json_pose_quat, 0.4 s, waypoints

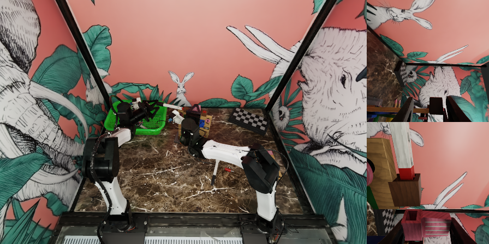R 444 -10 292, 96 -27 1, -1 -1 100, 55. L 510 196 265, 68 -74 -1, 3 2 100, 43. Camera -122 54 879, 64 0 -77, 1 -100 1
{"right": {"position": [0.444, -0.010, 0.292], "rotation": [0.563, 0.564, 0.424, 0.431], "gripper": 0.055}, "left": {"position": [0.510, 0.196, 0.265], "rotation": [0.661, 0.656, 0.270, 0.244], "gripper": 0.043}}

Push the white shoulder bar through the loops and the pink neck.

{"right": {"rotation": [0.564, 0.563, 0.423, 0.431], "gripper": 0.014}, "left": {"position": [0.513, 0.196, 0.272], "rotation": [0.661, 0.655, 0.266, 0.252], "gripper": 0.044}}
